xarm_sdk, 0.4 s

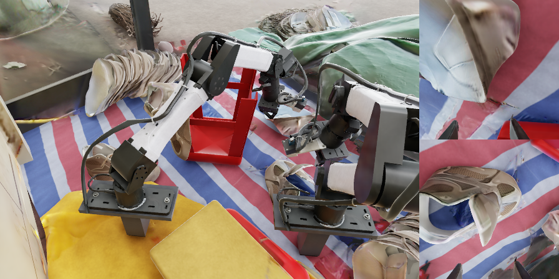R 161 -223 198, 32 14 -94, 89 29 35, 46. L 455 -143 127, 30 -21 -93, -89 29 -35, 45. Camera -415 0 734, 75 7 -66, 10 -100 0
right.set_servo_cartesian([161.0, -223.4, 198.1, 159.7, -1.6, 108.5])
right.set_gripper_position(428)
left.set_servo_cartesian([454.6, -142.9, 126.9, -159.1, -5.5, -110.4])
left.set_gripper_position(414)

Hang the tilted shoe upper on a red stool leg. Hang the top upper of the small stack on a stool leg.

right.set_servo_cartesian([174.6, -216.9, 144.1, 160.1, -0.2, 108.0])
right.set_gripper_position(417)
left.set_servo_cartesian([474.9, -150.9, 70.1, -159.7, -5.2, -110.3])
left.set_gripper_position(415)
